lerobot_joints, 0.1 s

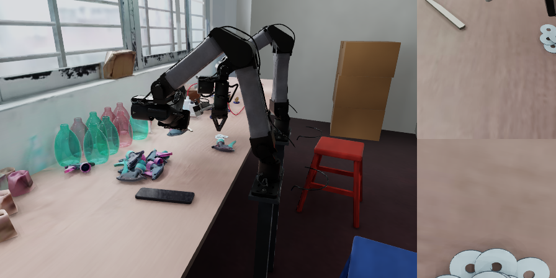R joints 24 91 56 -51 4 12, 254 -123 45, 7 -3 -100, 20 -98 4, 35. L joints 3 105 68 -51 65 92, 331 99 120, 6 -90 -43, -100 -4 -5, 31. Camera -70 1050 428, 28 -90 -34, -95 -30 0
{"right_j1.pos": 23.7, "right_j2.pos": 91.3, "right_j3.pos": 56.4, "right_j4.pos": -51.3, "right_j5.pos": 3.8, "right_j6.pos": 12.1, "right_grip.pos": 38, "left_j1.pos": 3.3, "left_j2.pos": 105.4, "left_j3.pos": 67.8, "left_j4.pos": -50.6, "left_j5.pos": 65.0, "left_j6.pos": 91.7, "left_grip.pos": 34}

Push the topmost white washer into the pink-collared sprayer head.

{"right_j1.pos": 23.7, "right_j2.pos": 91.3, "right_j3.pos": 56.4, "right_j4.pos": -51.3, "right_j5.pos": 3.8, "right_j6.pos": 12.1, "right_grip.pos": 37, "left_j1.pos": 3.6, "left_j2.pos": 105.5, "left_j3.pos": 66.3, "left_j4.pos": -49.0, "left_j5.pos": 73.1, "left_j6.pos": 96.3, "left_grip.pos": 0}
